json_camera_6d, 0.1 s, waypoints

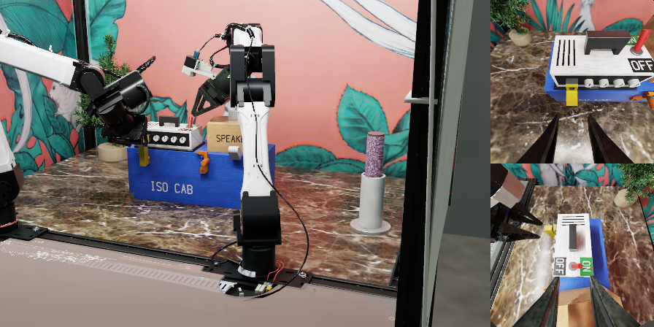R -117 -134 1503, -68 64 37, 28 -24 93, 41. L -266 -52 1456, 21 42 88, 96 8 -27, 42. Camera 518, 0 -96 -27
{"right": {"position": [-0.117, -0.134, 1.503], "rotation": [-0.681, -0.732, 0.010, 0.275, -0.243, 0.930], "gripper": 0.041}, "left": {"position": [-0.266, -0.052, 1.456], "rotation": [0.185, -0.903, 0.387, 0.960, 0.081, -0.270], "gripper": 0.042}}

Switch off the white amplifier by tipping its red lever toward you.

{"right": {"position": [-0.135, -0.117, 1.514], "rotation": [-0.683, -0.730, -0.001, 0.277, -0.260, 0.925], "gripper": 0.040}, "left": {"position": [-0.266, -0.052, 1.456], "rotation": [0.185, -0.903, 0.387, 0.960, 0.082, -0.269], "gripper": 0.042}}
